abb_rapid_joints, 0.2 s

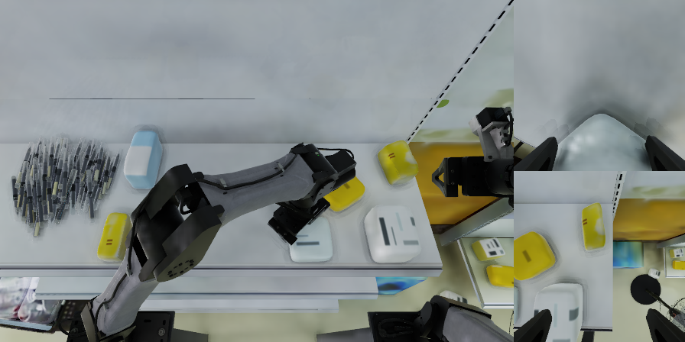R joints -17 64 65 -63 -8 -15, 259 -358 201, 47 2 -88, 1 -100 -1, 91. L joints -58 130 106 -67 5 -102, 222 -62 29, -7 -2 -100, 70 -72 -4, 84. Camera -17 31 715, 49 0 -87, 0 -100 0
T_ROB_R: MoveAbsJ [-16.7,64.1,64.7,-62.8,-7.8,-14.6], vmax, fine, tool0;
T_ROB_R: g_MoveTo 91.0;
T_ROB_L: MoveAbsJ [-58.1,129.6,105.8,-66.6,4.6,-102.4], vmax, fine, tool0;
T_ROB_L: g_MoveTo 83.9;

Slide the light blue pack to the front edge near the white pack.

T_ROB_R: g_MoveTo 92.0;
T_ROB_L: MoveAbsJ [-58.0,129.3,106.0,-66.9,4.3,-102.3], vmax, fine, tool0;
T_ROB_L: g_MoveTo 83.7;
